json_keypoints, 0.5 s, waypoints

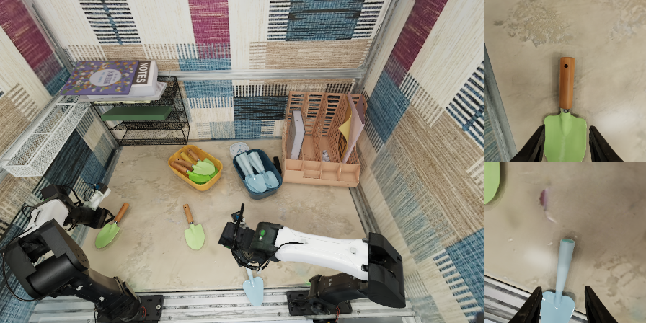R 139 -73 114, 31 14 -94, 38 -92 -1, 42. L 290 451 84, 41 -16 -90, -33 -94 2, 45. Camera -120 -60 882, 64 -1 -77, -3 -100 -1
{"right": {"points": [102.0, -89.4, 226.9, 126.9, -44.3, 114.1, 150.8, -101.9, 113.6]}, "left": {"points": [241.0, 470.4, 192.0, 279.6, 420.5, 84.9, 301.0, 481.7, 83.7]}}

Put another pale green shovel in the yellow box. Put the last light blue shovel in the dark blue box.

{"right": {"points": [57.8, -100.2, 219.5, 86.1, -60.0, 105.5, 104.2, -121.0, 106.2]}, "left": {"points": [241.4, 470.7, 192.1, 279.8, 420.4, 85.1, 301.5, 482.4, 83.8]}}
